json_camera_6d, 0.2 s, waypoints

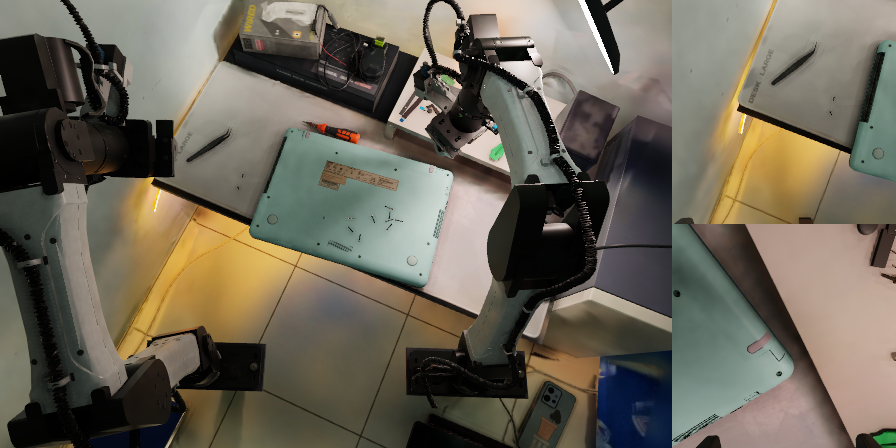R 208 -149 852, -2 25 97, 78 -61 17, 59. L -265 -102 636, 0 -17 99, 100 3 0, 94. Camera 892, 1 -30 -95
{"right": {"position": [0.208, -0.149, 0.852], "rotation": [-0.631, -0.754, 0.182, 0.775, -0.609, 0.169], "gripper": 0.059}, "left": {"position": [-0.265, -0.102, 0.636], "rotation": [0.028, -0.985, -0.170, 1.000, 0.028, 0.002], "gripper": 0.094}}

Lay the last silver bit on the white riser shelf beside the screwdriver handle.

{"right": {"position": [0.178, -0.136, 0.823], "rotation": [-0.609, -0.780, 0.142, 0.793, -0.592, 0.144], "gripper": 0.060}, "left": {"position": [-0.265, -0.102, 0.636], "rotation": [0.029, -0.985, -0.171, 1.000, 0.029, 0.001], "gripper": 0.094}}
